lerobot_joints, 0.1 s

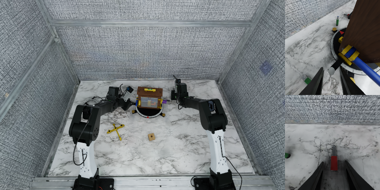R joints 12 138 91 9 7 6, 608 -193 16, 80 5 -60, 6 -100 0, 48. L joints -10 118 72 0 27 24, 490 136 64, 54 -56 -63, -72 -69 0, 39. Camera -119 60 885, 63 0 -78, -1 -100 0
{"right_j1.pos": 12.2, "right_j2.pos": 137.5, "right_j3.pos": 91.1, "right_j4.pos": 9.3, "right_j5.pos": 6.8, "right_j6.pos": 5.7, "right_grip.pos": 50, "left_j1.pos": -10.1, "left_j2.pos": 117.5, "left_j3.pos": 71.6, "left_j4.pos": 0.5, "left_j5.pos": 27.0, "left_j6.pos": 24.5, "left_grip.pos": 42}

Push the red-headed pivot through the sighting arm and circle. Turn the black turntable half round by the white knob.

{"right_j1.pos": 12.5, "right_j2.pos": 138.1, "right_j3.pos": 92.1, "right_j4.pos": 8.7, "right_j5.pos": 7.7, "right_j6.pos": 5.3, "right_grip.pos": 52, "left_j1.pos": -10.3, "left_j2.pos": 118.2, "left_j3.pos": 71.7, "left_j4.pos": 0.9, "left_j5.pos": 25.9, "left_j6.pos": 24.6, "left_grip.pos": 42}
